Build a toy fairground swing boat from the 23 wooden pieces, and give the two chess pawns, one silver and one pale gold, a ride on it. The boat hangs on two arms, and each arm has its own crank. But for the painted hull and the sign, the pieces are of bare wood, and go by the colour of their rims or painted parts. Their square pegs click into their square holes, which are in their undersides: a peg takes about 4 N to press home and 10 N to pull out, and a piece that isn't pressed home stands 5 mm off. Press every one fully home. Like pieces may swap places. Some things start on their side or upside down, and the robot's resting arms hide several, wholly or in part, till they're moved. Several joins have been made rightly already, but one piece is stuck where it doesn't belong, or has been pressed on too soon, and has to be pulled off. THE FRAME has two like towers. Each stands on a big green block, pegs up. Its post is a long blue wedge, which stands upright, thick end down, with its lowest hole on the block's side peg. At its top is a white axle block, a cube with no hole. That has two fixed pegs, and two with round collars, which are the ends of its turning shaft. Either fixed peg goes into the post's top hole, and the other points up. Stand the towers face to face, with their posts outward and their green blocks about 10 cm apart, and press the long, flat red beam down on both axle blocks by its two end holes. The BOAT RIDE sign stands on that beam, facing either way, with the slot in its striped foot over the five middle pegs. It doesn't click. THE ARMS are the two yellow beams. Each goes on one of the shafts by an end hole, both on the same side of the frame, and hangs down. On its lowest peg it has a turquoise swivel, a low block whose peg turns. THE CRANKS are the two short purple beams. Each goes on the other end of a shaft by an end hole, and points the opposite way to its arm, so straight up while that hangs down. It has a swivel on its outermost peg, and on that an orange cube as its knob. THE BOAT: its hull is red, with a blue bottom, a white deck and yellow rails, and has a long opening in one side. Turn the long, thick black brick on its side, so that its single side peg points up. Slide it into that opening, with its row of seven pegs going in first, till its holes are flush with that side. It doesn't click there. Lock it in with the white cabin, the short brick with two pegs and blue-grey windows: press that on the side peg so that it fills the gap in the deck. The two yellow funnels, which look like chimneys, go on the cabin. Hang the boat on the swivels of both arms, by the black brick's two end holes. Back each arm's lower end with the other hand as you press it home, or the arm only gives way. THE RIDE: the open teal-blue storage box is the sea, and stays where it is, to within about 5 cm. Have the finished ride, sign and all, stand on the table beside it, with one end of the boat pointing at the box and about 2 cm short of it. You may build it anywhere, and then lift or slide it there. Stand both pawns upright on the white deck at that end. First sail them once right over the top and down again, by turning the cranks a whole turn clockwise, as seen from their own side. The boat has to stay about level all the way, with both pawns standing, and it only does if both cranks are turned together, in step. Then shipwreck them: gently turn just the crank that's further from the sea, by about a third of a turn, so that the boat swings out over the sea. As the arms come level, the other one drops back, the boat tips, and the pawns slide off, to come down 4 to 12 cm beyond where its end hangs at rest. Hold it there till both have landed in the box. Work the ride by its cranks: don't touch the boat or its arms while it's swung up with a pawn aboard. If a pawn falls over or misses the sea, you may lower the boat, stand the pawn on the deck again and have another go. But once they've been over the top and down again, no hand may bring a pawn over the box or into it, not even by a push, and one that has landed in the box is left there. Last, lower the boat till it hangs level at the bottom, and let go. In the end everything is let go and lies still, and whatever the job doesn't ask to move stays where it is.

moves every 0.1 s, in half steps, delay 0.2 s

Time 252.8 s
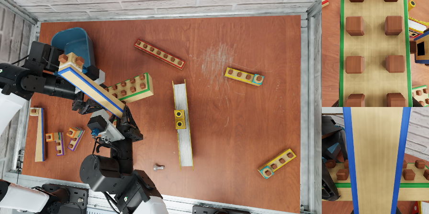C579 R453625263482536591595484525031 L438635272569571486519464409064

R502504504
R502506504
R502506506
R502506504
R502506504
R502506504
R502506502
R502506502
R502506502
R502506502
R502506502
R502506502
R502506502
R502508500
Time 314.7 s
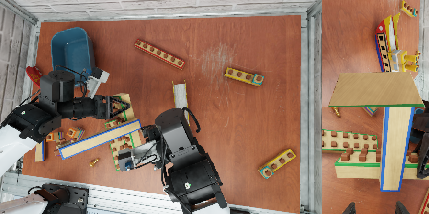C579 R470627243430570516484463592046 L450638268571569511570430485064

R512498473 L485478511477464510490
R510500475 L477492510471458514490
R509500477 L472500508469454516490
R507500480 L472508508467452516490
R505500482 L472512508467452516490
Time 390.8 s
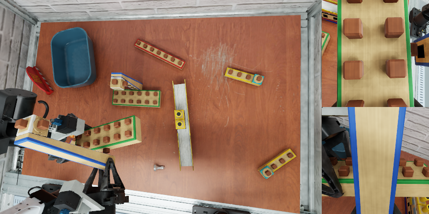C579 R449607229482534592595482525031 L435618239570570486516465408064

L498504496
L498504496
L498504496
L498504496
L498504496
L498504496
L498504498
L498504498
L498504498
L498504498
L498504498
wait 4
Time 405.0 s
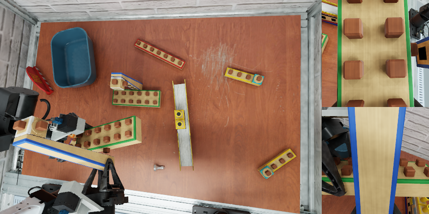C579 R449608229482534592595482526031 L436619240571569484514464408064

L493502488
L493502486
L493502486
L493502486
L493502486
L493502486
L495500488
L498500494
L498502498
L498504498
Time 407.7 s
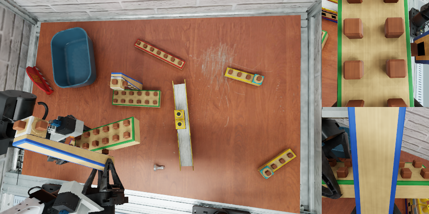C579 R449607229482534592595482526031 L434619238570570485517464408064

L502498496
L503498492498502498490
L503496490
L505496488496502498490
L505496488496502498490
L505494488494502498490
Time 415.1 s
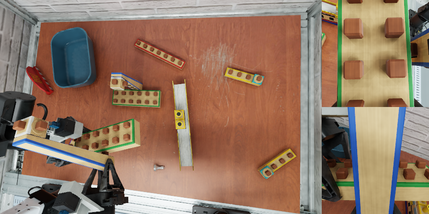C579 R449607229481534592595482526031 L435618237571568485516463408064

L498502498
L498504496
L499502492
L499500488500500502490
L499502486
L501502484
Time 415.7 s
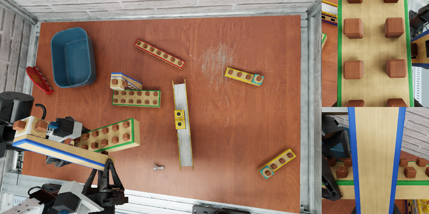C579 R449607229481534592595482526031 L435617237572569486517464408064

L499506486
L499506490
L499506490
L499506490
L499506490
L499506490
L499506490
L499506490
L499506490
L499504492
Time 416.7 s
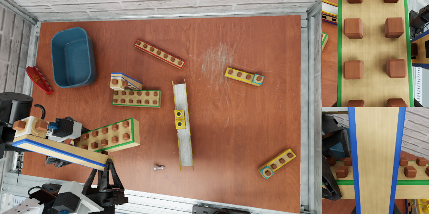C579 R449607229481534592595482526031 L435617237571569487517465408064

L500500494
L500500494
L500500494
L500500494
L500498494
L500498496
L500498496
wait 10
R500502502 L500500494
L501500490498502500490
L499502490
L501502490
R502502502 L501502490
R502502502 L503500490
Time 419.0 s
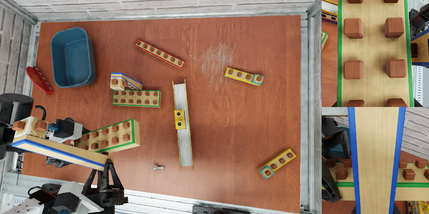C579 R449607229481534592595482526031 L435618237571569487517465408064

R502502502 L505498490
R502502504 L505496490498502496490
R502502504 L505496490
R502502502 L503496490496502496490
R502502504 L503500488494502498490
R502504504 L501502486492502501490
R502504504 L501504486492502501490
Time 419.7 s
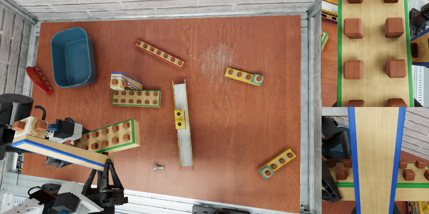C579 R449607229481534592595482526031 L435618237570570487517466408064

R502504504 L501504486492502501490
R502504504 L505500488494504498490
R502504504 L507496488494504496490
R502504504 L507492488494504494490
R502504504 L509488489495504492490
R502504504 L505492488494504494490
R502504504 L503496486494502496490
R502504504 L501500484492504499490
R502504504 L499506482492504503490
R502504504 L501504482492504501490
R504504504 L505502484492504499490
R504504504 L507498484492504497490
R504504504 L507494484494504494490
R504502502 L505496488494502496490
R502500500 L503498492496500498490
L503498492
L503498492
L505498492
L503498492
L503498492
L503498492
L503498492
L505498492
L504500500
L502502506
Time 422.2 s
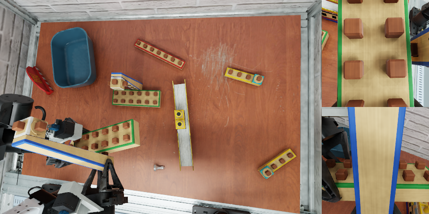C579 R448607229481534592595482526031 L434618237570571488518466408064

L501504510
L501504516
L499506520
L499506522
L500504524
L498504528
R504500502 L498506534
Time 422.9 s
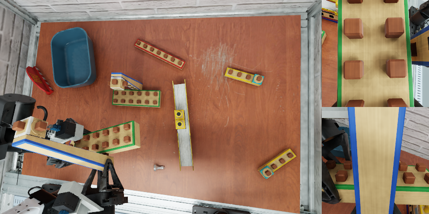C579 R448608228481535592595482527031 L435618236570570485516464408064

R504500502 L496506536502494500490
R504500502 L496506536502494500490
L496506536502494500490
L498506536502494500490
L498506534502494500490
L498506534502494500490
L496506536502494500490
L496506536502494500490
L498506534502494500490
L498506534502494500490
L498506534502494500490
L496506536502492500490
L496506534502494500490
L496506534502494500490
L496506534502494500490
L498506534502494500490
L498506534502494500490
L496504532502494500490
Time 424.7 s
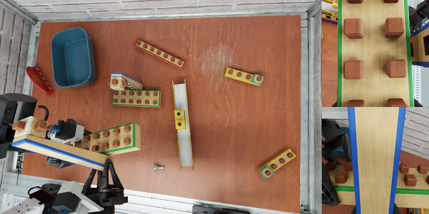C579 R448608229481535592595483527031 L435618236570569484514464408064

L494504530504494502490
L494504530504494502490
L494504530504492502490
L494504530504492502490
L494504530504492502490
L494504528504492502490
L494504528504492502490
L492504527502492502490
L492504527502494502490
L494504526502494502490
R502504502500502500490 L500492498498498498490
R505508508500502498490 L506480472496500494490
R505508508 L508478467495502492490
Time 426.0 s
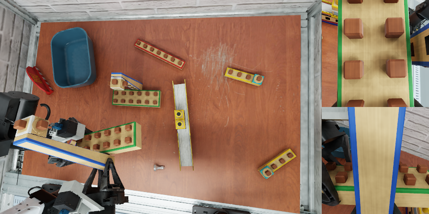C579 R449607229482534592595482526031 L436618236571568482513463408064

R507514512500504496490 L511470455493504488490
R509520515498506494490 L516462439489510483490
R511524517497506492490 L518458431487512481490
R511526519497506492490 L519454425485516479490
R511526519497506492490 L519454423487514481490
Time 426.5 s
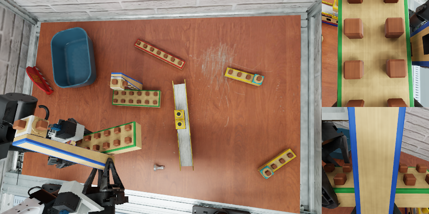C579 R449607229482533593595482525031 L436618236572568484514463408064

R509526517496506494490 L517454423489514481490
R509526517496504494490 L515456427485512481490
R509524517496504496490 L513458429479514479490
R509526517496506496490 L516460431479518479490
R509526517496504496490 L516460433479520477490
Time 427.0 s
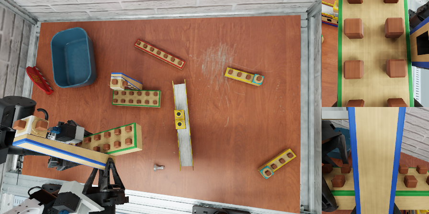C579 R450607229483533593595481524032 L436617235571569486516465408064

R505522516496504496490 L512466443483516483490
R503518512496502498490 L509472453487512487490
R503516508 L504480466491508491490
R500512506496500500490 L500486476493506492490
R498510504 L499490484494504496490
R498508502496498502490 L495494490496502498490
R496506500 L494496494498500500490
R496506498 L492498499
R496504496 L490502505500498502490
R494502496496496502490 L491504509500496504490
R494502494496496504490 L489506513502496506490
R494500494496496504490 L489506513502494506490
R494500494496496504490 L489506513502496506490
R494502496496496504490 L489506513502496506490
R494500496496496504490 L489506513502496506490
R494500496496496504490 L489506513502496506490
R494500494496496504490 L489506513502496506490
R494500494496496504490 L489506513502496506490
R494500494 L491506513502496506490
R496500496 L491506513502496504490
R496500496 L493506512502496504490
R496500496 L493506512502496504490
R498500498498498502538 L493506512502496504490
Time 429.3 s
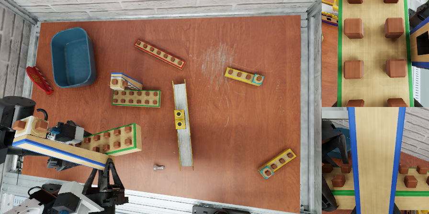C579 R449607229482533593595481525031 L436617235571569485516464408064

R500500500500500500538 L493506514502496504490
R500500500500500500533 L493506514502496504490
R494500498 L503504514
R490502497496496504500 L507502512
R488502497496494506500 L507500514
R486502497496494506500 L507500514
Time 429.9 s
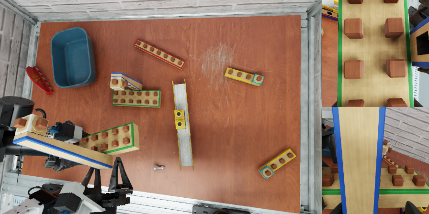C579 R451607229486532594595478522068 L434618234569570485518463409064

R486500497497494508500 L507500514
R486502497497494508500 L509500513506498498490
R484502497497494508500 L509500513506498498490
R484502497497494508500 L509500513
R484502497497494508500 L507500512
R484502497497494508500 L507500512
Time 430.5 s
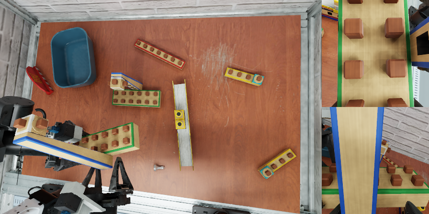C579 R451607229486532594595478522068 L434618235569571485518463409064

R484502497495494508500 L507500510
R484502497497494508500 L507502508
R486502497496494506500 L504502506
R486502497496494506500 L504502506
R486504497496494506500 L504502506
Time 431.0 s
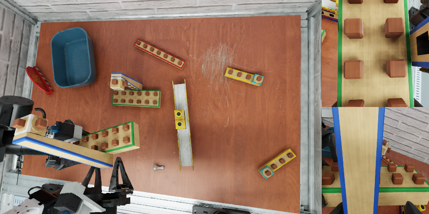C579 R451607229486532594595478521068 L434618235570570486518465408064

R486504497496494506500 L504502506
R486504497494494504500 L504502506
R488504497494494504500 L504502506
R488504497494494504500 L504502506
R488504497496494504500 L504502504
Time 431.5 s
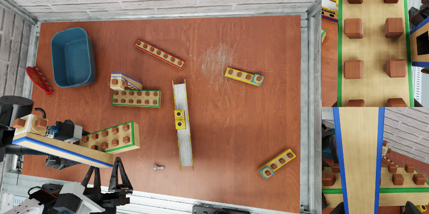C579 R451606229486532594595479521068 L434618235570570487518465408064

R488504497496494504500 L504502502
R488504497496494504500
R488504497496494504500
R488504497496494504500
R490504497496494504500
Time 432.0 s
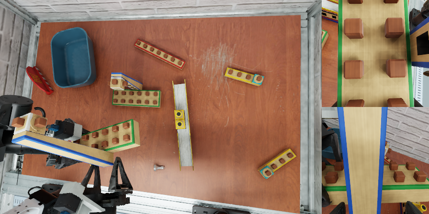C579 R451606229486532594595479522068 L434618236570570488519465408063

R494504496
R496504498
hold
hold
hold
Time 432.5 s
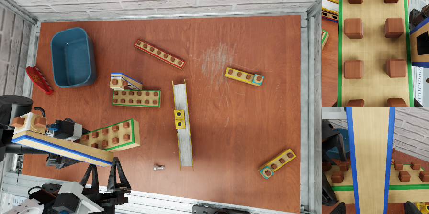C579 R449607229483533593595482524068 L435618237570570488519465408063

hold
R507496480
R509490459
R523490446494502506500
R532486440491504517500
R546488461488510531500
R551494481485514541500
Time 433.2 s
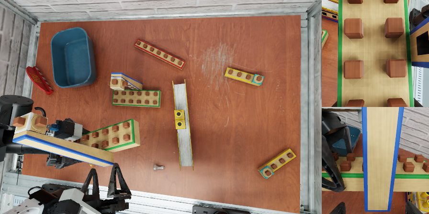C579 R449608224480536591595482527068 L434618236570570488519465408063

R550510493481514545500
R546530495477512544500
R538538496475508544500 L500478500
R534534498473508546500 L500454500500502502490
R526526496475506546500 L498486502506506506490
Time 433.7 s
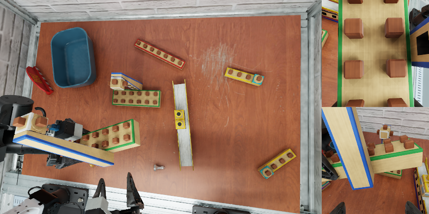C579 R457608220477539589597506523068 L435618236570570488519465408063

R520520497479506545500 L498522504514512507490
R516518495480506539500 L496560500517514509490
R516520497482506537500 L494582502519516511490
R516518497482506535500 L497582510525516510490
R516518497482504535500 L499576518527516508490
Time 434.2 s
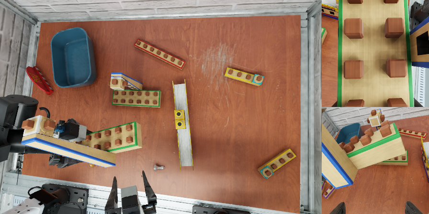C579 R464615219470545584593534515068 L434622236567573486517467407063

R516516497482504535500 L499578520529518508490
R516516497482504537500 L501582522529518508490
R516518497482504535500 L499584522527518508490
R516518497482504535500 L501586522527518508490
R514518497482504535500 L502584524529516508490
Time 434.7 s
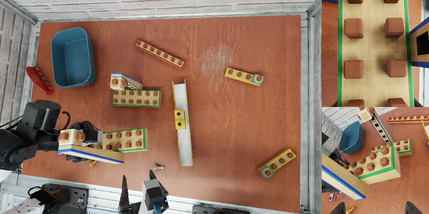C579 R468618219464546581585552508068 L434637235561579487510477403064

R514516497484504533500 L501582522529516508490
R516518495482502537500 L501582522527516508490
R516520495480502539500 L502576524524516506490
R512516495482502533500 L502558524522512505490
R510516495482502535500 L501546522520510503490
